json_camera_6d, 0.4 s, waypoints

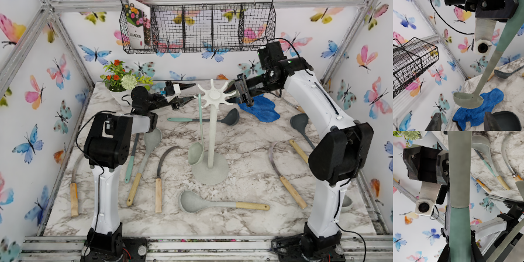R 80 -104 741, -90 27 35, 33 93 15, 19. L -9 -145 834, 96 -26 -5, 26 97 -2, 38. Camera 835, -2 -56 -83
{"right": {"position": [0.080, -0.104, 0.741], "rotation": [0.288, -0.248, 0.925, 0.333, 0.932, 0.146], "gripper": 0.019}, "left": {"position": [-0.009, -0.145, 0.834], "rotation": [-0.053, -0.011, -0.999, 0.261, 0.965, -0.024], "gripper": 0.038}}

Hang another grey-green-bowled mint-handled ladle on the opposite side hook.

{"right": {"position": [0.047, -0.150, 0.715], "rotation": [0.182, -0.101, 0.978, 0.194, 0.979, 0.065], "gripper": 0.000}, "left": {"position": [-0.009, -0.145, 0.834], "rotation": [-0.053, -0.011, -0.999, 0.261, 0.965, -0.025], "gripper": 0.038}}
